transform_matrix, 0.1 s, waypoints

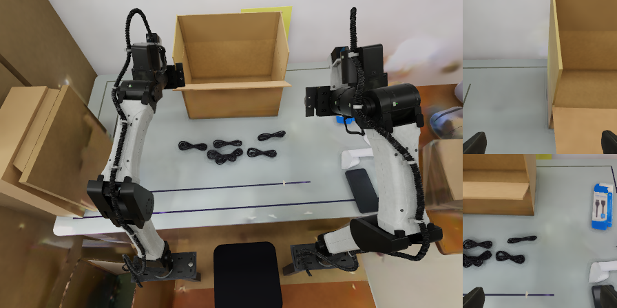R 332 -229 393, 69 0 -73, 1 -100 0, 93. L 530 214 337, 85 0 -52, 0 -100 -1, 93. Camera -86 26 895, 48 -1 -88, -6 -100 -2
right matrix: 0.728 0.005 0.686 0.332 0.004 -1.000 0.003 -0.229 0.686 0.001 -0.728 0.393; gripper: 0.093
left matrix: 0.522 -0.003 0.853 0.530 -0.013 -1.000 0.004 0.214 0.853 -0.014 -0.522 0.337; gripper: 0.093

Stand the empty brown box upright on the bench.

right matrix: 0.723 0.001 0.690 0.333 -0.001 -1.000 0.002 -0.229 0.690 -0.002 -0.723 0.393; gripper: 0.094
left matrix: 0.491 -0.012 0.871 0.519 -0.008 -1.000 -0.009 0.213 0.871 -0.003 -0.491 0.351; gripper: 0.094
